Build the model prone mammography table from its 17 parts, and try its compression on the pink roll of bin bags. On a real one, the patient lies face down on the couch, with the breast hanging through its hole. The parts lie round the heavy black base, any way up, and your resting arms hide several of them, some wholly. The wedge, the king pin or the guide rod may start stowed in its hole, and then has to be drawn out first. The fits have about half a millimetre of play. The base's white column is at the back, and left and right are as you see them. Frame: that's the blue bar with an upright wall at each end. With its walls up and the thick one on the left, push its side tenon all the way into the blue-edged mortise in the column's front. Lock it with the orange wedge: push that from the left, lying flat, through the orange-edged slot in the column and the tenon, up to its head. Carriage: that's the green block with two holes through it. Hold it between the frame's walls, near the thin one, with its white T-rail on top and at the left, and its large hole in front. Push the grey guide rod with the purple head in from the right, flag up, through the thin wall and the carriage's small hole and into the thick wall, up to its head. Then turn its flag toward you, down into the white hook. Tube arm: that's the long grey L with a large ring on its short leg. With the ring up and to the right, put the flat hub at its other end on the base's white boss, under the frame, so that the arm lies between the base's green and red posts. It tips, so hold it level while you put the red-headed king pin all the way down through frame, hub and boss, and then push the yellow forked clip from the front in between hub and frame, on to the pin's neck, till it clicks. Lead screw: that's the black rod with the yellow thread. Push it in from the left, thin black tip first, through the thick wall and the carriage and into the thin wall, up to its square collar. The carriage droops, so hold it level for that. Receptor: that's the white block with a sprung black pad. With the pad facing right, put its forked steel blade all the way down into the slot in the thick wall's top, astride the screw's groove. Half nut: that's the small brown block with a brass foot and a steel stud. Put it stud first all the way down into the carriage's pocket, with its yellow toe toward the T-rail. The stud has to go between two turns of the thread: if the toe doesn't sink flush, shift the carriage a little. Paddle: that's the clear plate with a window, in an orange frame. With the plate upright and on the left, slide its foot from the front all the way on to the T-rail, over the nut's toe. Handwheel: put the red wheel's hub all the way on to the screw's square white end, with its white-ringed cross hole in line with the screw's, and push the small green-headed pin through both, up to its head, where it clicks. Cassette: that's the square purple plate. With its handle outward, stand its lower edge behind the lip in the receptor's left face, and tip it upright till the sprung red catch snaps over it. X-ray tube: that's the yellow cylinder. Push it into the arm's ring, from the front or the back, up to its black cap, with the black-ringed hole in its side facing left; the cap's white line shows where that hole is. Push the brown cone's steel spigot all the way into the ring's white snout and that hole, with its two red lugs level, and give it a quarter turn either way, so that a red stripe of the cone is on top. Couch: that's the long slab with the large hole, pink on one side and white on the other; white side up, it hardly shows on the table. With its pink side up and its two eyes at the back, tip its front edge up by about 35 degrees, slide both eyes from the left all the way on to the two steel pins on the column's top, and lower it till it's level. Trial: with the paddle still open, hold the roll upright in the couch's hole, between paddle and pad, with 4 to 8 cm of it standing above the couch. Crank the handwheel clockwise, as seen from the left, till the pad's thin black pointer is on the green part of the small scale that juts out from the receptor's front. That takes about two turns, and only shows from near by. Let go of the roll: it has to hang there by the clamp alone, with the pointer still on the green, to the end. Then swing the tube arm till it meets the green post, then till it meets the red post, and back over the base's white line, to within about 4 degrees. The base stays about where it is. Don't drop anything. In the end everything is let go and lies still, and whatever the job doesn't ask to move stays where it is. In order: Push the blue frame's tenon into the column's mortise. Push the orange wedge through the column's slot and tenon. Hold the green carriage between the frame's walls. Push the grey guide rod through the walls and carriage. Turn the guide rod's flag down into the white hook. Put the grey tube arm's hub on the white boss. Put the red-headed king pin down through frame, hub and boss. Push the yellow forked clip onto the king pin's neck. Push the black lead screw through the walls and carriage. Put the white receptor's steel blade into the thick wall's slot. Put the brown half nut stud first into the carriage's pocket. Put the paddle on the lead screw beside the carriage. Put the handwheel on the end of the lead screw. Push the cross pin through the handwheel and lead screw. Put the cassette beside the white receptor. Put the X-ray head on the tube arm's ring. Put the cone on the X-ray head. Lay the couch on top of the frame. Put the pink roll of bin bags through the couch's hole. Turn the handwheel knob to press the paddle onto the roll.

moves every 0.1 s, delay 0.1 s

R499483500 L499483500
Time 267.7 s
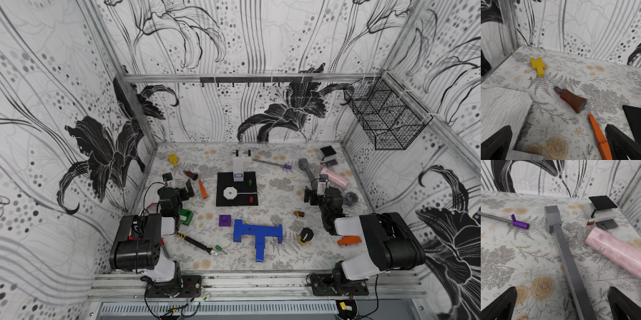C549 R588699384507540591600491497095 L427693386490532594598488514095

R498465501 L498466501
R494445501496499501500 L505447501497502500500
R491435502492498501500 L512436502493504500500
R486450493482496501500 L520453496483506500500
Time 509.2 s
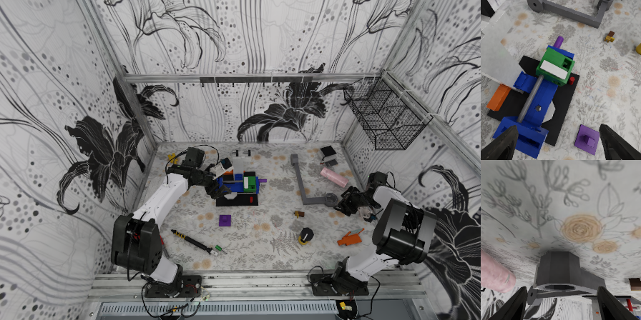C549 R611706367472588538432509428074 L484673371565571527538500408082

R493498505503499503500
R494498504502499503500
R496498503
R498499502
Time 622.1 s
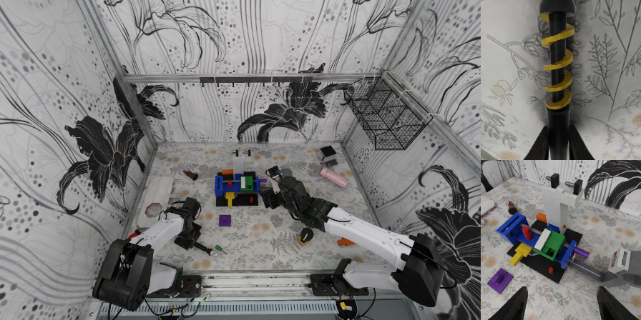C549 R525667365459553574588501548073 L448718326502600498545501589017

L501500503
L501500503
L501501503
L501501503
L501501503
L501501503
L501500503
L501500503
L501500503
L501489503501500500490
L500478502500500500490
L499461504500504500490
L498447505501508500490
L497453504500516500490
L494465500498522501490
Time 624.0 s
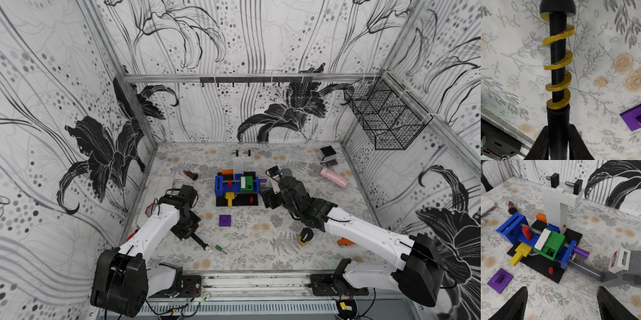C549 R526667365459553574588501548073 L448702330502600499566499575017

L494492512500531501490
L494493514501531501490
L494493514502531501490
L494493516502531501490
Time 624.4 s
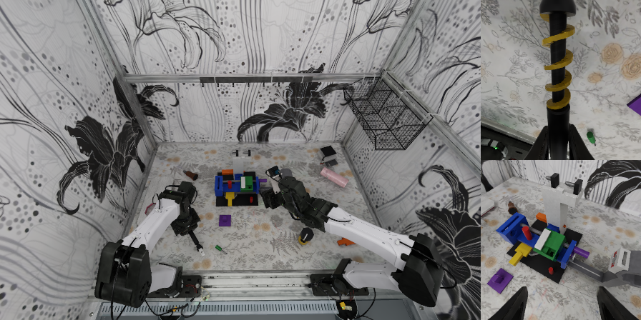C549 R526667365459553574588501548073 L447701333502600497584500554017

L493493518503531501490
L493493519503531501490
L493493520504531501490
L493493520504531502490
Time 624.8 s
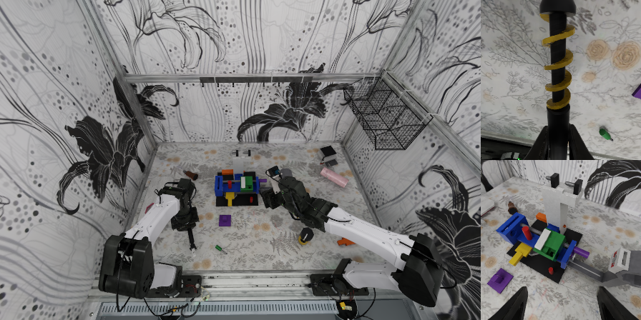C549 R526667365459553574588501548073 L446701335502600497595500532017

L492494520504531502490
L492494520503531502490
L491494520503530502490
L491494521503531501490
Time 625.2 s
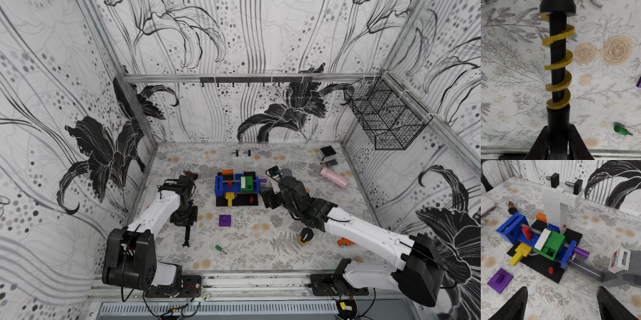C549 R526667365459553574588501548073 L444702340501600497600500501017

L491495521504531501490
L491495521504531501490
L492495520503531501490
L492495521503531502490
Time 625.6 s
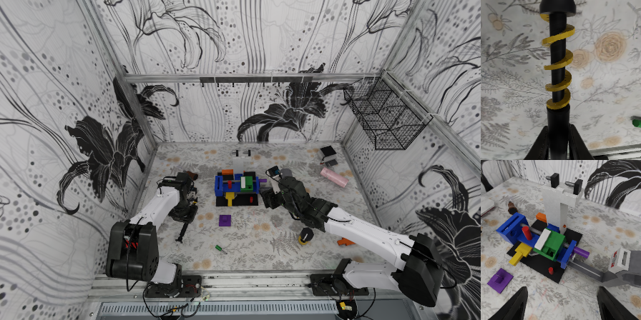C549 R526667365459553574588501548073 L443702343500600498597499477017

L491496521503531502490
L491496521503531501490
L490498521503531501490
L490499521503531501490
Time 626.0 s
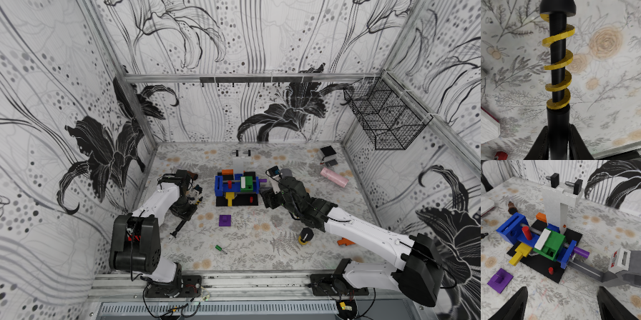C549 R526667365459553574588501548073 L441703347499600498587500451017

L490504521503531501490
L491507521503531501490
L493510518503523501490
L495510515504516501490
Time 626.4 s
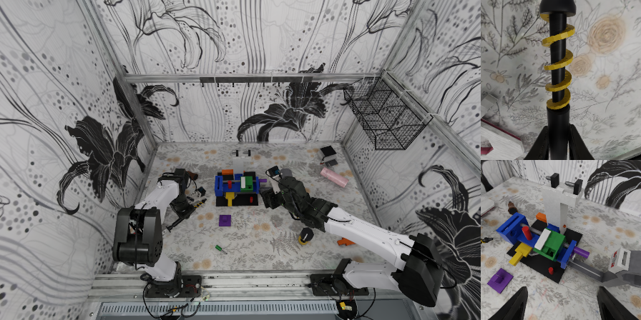C549 R526667365459553574588501548073 L438706351498600498568499427017

L496510511504509501490
L496510507502506501490
L496510505501504500490
L496509505501503500490
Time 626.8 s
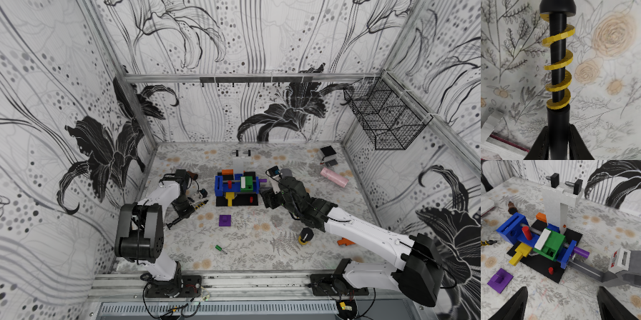C549 R526667365459553574588501548073 L438709353498600500561502421017

L496508503
L497508503
L497506503
L497504503
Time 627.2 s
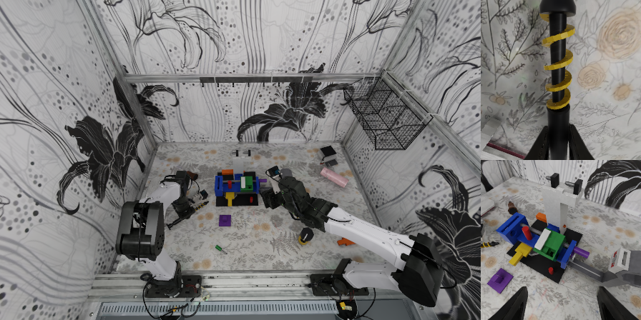C549 R526667365459553574588501548073 L437713354498600501560502420017

L497501502
L497500502
L497500501
L497500501
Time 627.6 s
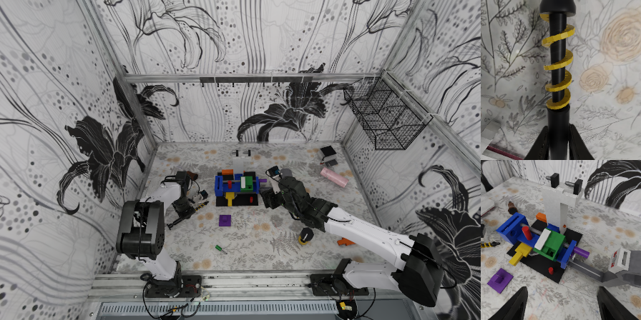C549 R526667365459553574588501548073 L437713354498600501560502420017

L497500501
hold
hold
hold
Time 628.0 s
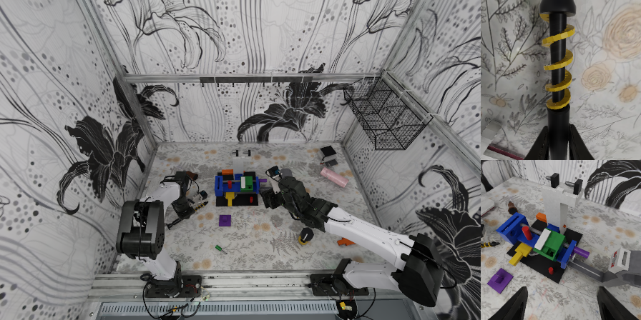C549 R526667365459553574588501548073 L437714354498600501559502419017

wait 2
L500502500
L500505500
L500508499
L500510498499500500490
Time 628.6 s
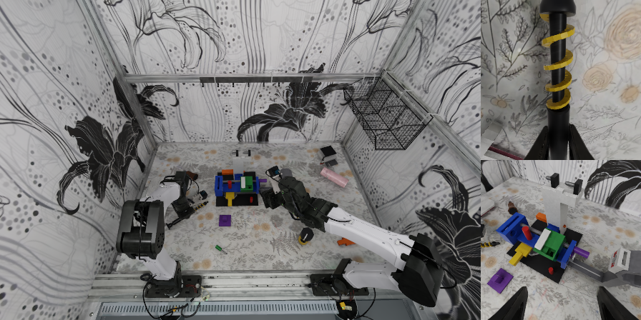C549 R526667365459553574588501548073 L437714355497600501559503419017

L500510498
L500510499
L500507499
L500505498
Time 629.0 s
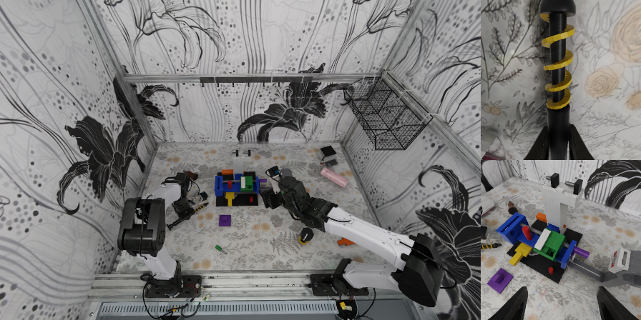C549 R526667365459553574588501548073 L437717355497600501559502419017

L500502499500500500515
L500502498500500500515
L500502498499500500513
L500502498
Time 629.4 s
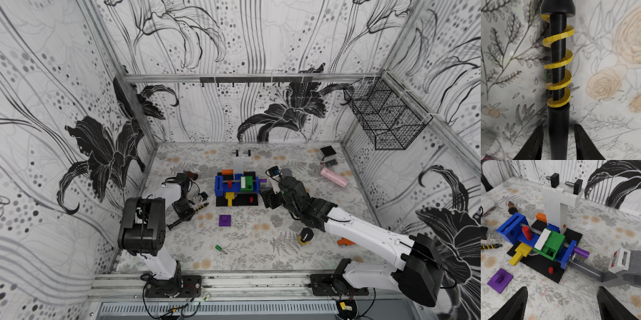C549 R526667365459553574588501548073 L437717355497600501559502419031

L500502497
L500501498
L500489498
L500477499
L487464494
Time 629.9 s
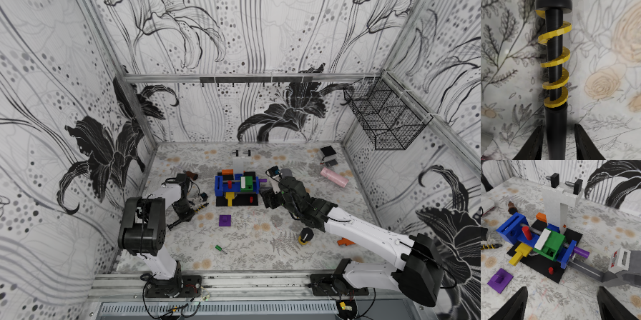C549 R526667365459553574588501548073 L437717354497600499559501419031

L474452491
L466454484
L466462478
L471471475499504499500
